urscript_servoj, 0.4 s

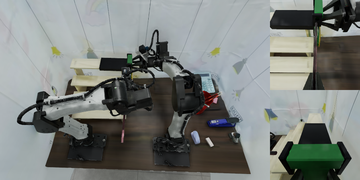R joints 11 104 75 -14 -77 -42, 369 11 240, -2 99 -16, 100 3 1, 34. L joints -76 79 83 -82 -50 -74, 183 19 281, 78 6 -62, 5 -100 -2, 5. Camera -166 -42 855, 51 3 -86, 6 -100 0
servoj([0.2000, 1.8085, 1.3087, -0.2424, -1.3371, -0.7387]) # right
rq_move(163) # right
servoj([-1.3351, 1.3831, 1.4488, -1.4350, -0.8773, -1.2845]) # left
rq_move(241) # left

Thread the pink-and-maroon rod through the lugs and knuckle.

servoj([0.2019, 1.8186, 1.3098, -0.2445, -1.3410, -0.7418]) # right
rq_move(255) # right
servoj([-1.3328, 1.3819, 1.4424, -1.4165, -0.8758, -1.2787]) # left
rq_move(255) # left
